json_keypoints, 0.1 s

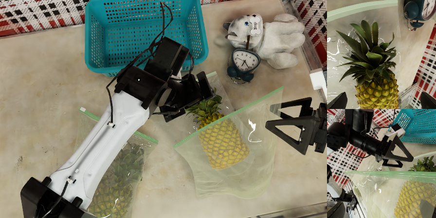R 271 -250 253, 49 82 -28, 48 -53 -70, 95. L 377 -125 132, 1 -60 -80, 11 -79 60, 95. Camera 156 -4 754, 33 -5 -94, -19 -98 -1
{"right": {"points": [212.4, -349.0, 287.3, 243.5, -219.9, 293.1, 299.0, -280.5, 213.3]}, "left": {"points": [375.1, -52.3, 227.8, 382.7, -170.1, 166.6, 370.5, -79.4, 97.7]}}

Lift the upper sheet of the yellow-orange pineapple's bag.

{"right": {"points": [212.5, -349.1, 287.4, 243.6, -219.9, 293.1, 299.2, -280.6, 213.4]}, "left": {"points": [373.2, -59.3, 218.1, 378.5, -175.7, 153.9, 363.5, -83.4, 87.6]}}
